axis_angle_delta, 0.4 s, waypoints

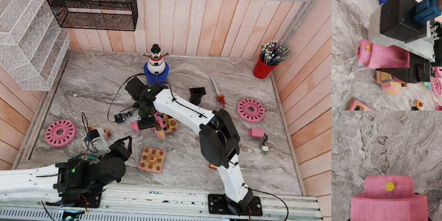R 293 75 91, 6 28 -96, 93 34 16, 60. L 175 114 159, 86 -28 -43, 17 -64 75, 43. Camera -91 -30 853, 50 1 -86, 4 -100 2

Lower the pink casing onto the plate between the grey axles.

right position: 0.7 0.9 0.0; rotation: 0.96 -0.21 0.19 3.6; gripper: 4.7
left position: 0.0 0.0 0.0; gripper: 4.3
